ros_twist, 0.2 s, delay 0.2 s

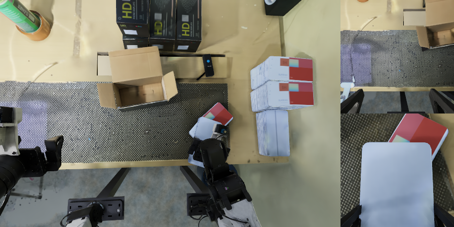R 253 -190 79, 45 -10 -89, -30 -95 -4, 90. L 281 279 306, 47 0 -89, 0 -100 0, 95. Camera 302 10 769, 9 -9 -99, -1 -100 9

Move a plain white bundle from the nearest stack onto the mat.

right_twist: {linear: {x: 0.001, y: 0.140, z: -0.026}, angular: {x: 0.06, y: -0.01, z: -0.14}}
right_gripper: {position: 0.049}
left_twist: {linear: {x: 0.000, y: 0.000, z: 0.000}, angular: {x: 0.00, y: 0.00, z: 0.00}}
left_gripper: {position: 0.095}
